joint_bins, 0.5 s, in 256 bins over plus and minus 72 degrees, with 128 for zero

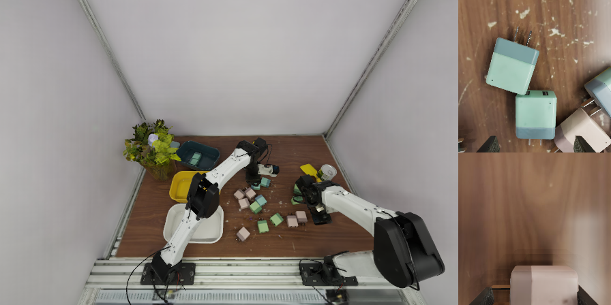R joints 13 84 46 -58 29 104, 211 -337 43, 0 -50 -87, -100 -2 1, 61. L joints -41 143 138 -75 13 54, 376 -62 72, -1 -28 -96, -100 10 -2, 56. Camera -49 58 799, 64 2 -77, 0 -100 -2

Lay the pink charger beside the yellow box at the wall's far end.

127 131 122 138 130 126 79 126 134 121 141 128 127 154
